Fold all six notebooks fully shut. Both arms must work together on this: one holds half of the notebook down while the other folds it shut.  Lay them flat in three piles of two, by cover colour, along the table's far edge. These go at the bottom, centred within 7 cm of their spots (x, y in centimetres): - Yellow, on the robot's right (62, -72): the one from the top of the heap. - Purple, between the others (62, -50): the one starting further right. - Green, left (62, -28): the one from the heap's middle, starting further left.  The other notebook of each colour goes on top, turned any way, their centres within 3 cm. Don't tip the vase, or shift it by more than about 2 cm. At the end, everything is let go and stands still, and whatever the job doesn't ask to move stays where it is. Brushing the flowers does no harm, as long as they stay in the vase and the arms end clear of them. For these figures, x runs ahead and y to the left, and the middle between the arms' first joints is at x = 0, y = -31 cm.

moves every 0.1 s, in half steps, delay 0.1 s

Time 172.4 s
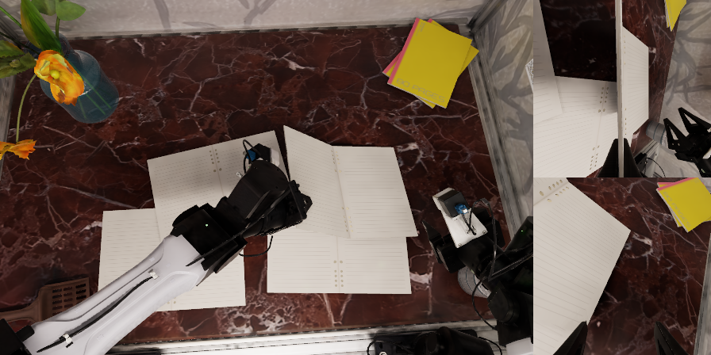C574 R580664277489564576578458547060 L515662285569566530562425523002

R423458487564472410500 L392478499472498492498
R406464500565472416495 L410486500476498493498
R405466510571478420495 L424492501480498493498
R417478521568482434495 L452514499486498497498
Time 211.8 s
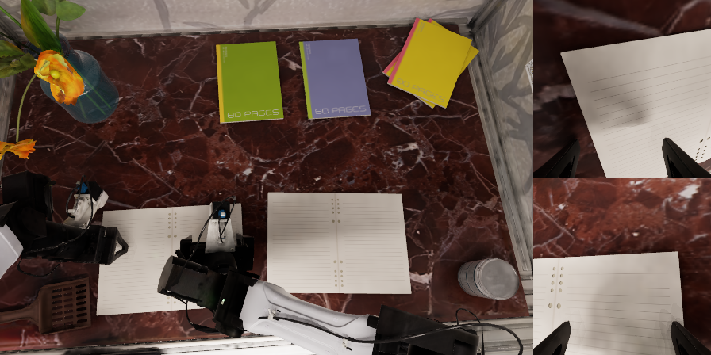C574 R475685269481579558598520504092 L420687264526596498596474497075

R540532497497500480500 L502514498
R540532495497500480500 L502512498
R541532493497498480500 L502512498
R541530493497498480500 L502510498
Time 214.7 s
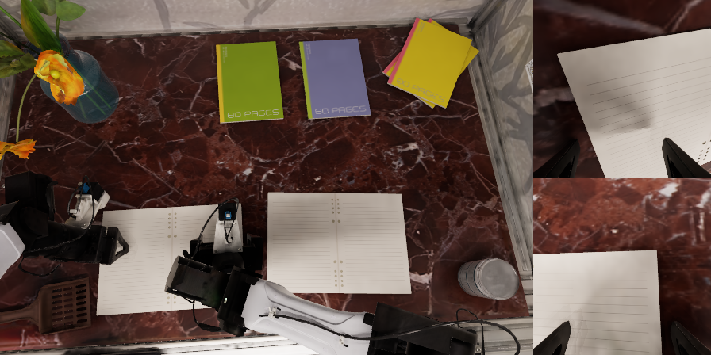C574 R480688269488580559599512504092 L420688263526596497596473496075

R498502496496500506483 L502510500498500500486
R494502496495500510474 L502510500498500500477
R484500495495498516483 L504508500498500498485
R478500495495498518474 L506508498498498498485
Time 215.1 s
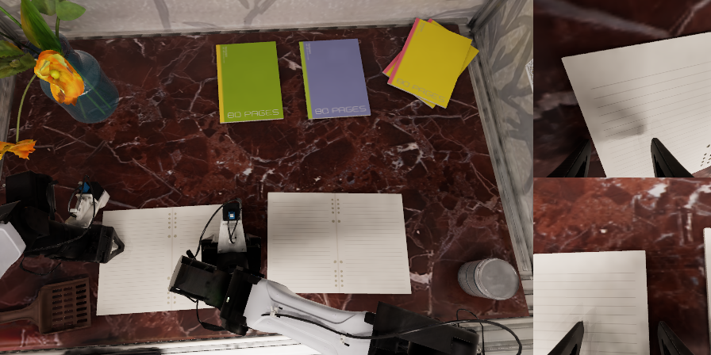C574 R483689269492580560600508503060 L419689264525597497597475496048

R472500494495498522482 L508506499498498498492
R468500492495496522485 L508506497498498496495
R464500492493496522493 L508504497
R460500492493496522500 L524502502498496494500
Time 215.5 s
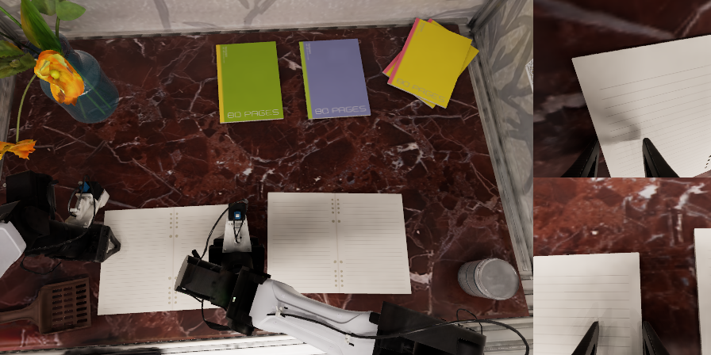C574 R485689270492579560600509502037 L419690264524597498597475496040

R458500491493496522500 L542500505499496492500
R458500491493496522500 L546488501499498492500
R458500491493496520500 L552476495499500490500
R459502489493496520505 L554468495501502484500
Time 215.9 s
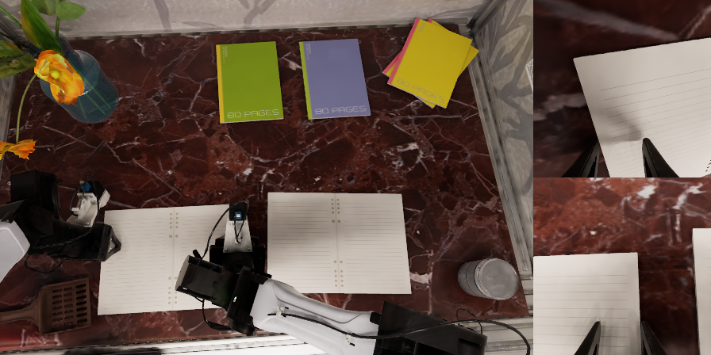C574 R485689270492579560600509502037 L419690264520598497598480497040

R458502491493496520505 L558460498501502480500
R457502489493494520500 L554454499505504478500
R457502489491494519500 L550450503507504478500
R455502487491494519500 L548452505515506477500
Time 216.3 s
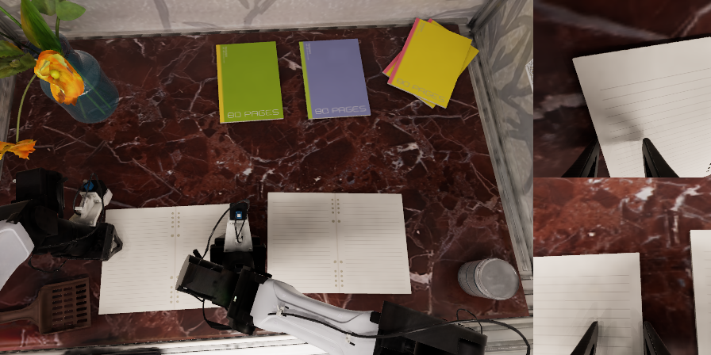C574 R485689270492579561600509502042 L420688265519598498598481497040

R455502487491494519500 L548454509526508476500
R455502487491494519500 L548458507528508476500
R455502487491494519500 L548464507528510474500
R455502487491494519500 L548466507528510474500
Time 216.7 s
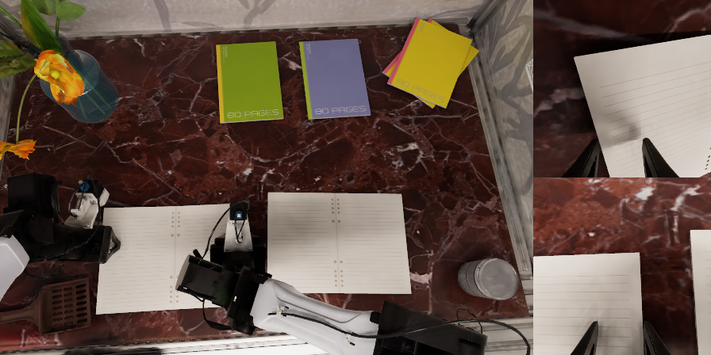C574 R485689270492579561600509502042 L420685265518598506598482493040

R455502487491494519500 L548466509530512472500
R455502487491494519500 L550464507534514472500
R455502487491494519500 L550462505536516472500
R455502487491494519500 L550464503536516472500
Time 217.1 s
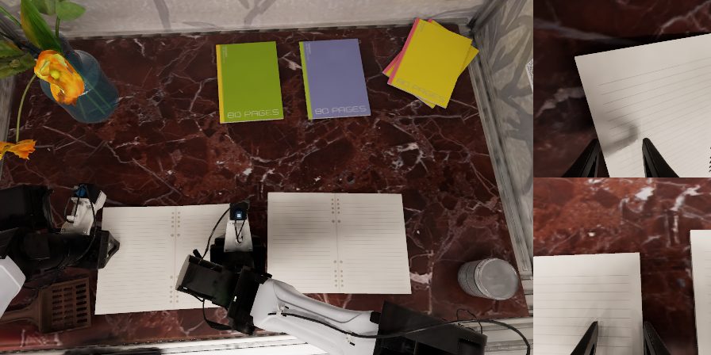C574 R485689270492579561600509502042 L420684265519597517598482489040

R455502487491494519500 L552464501536518472500
R455502487491494519500 L552466499534520470500
R455502487491494519500 L552466497534522470500
R455502487491494519500 L552468495532522470500
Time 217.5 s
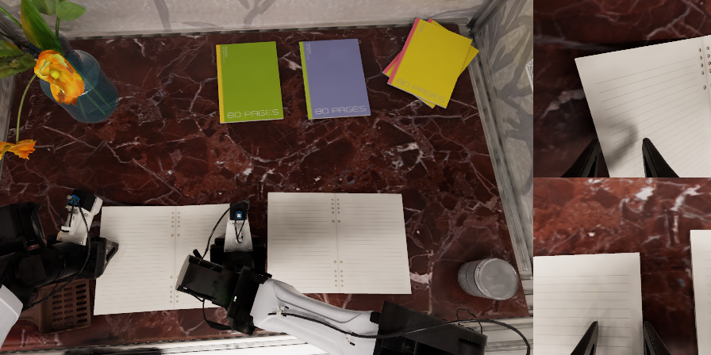C574 R485689270492579561600509502042 L420682265522593531597482483040

R455502487491494519500 L554468495532522470500
R457502487491494519500 L550468495532518470500
R455502487491494519500 L548470495530514470500
R455502487491494519500 L546470495526502468500
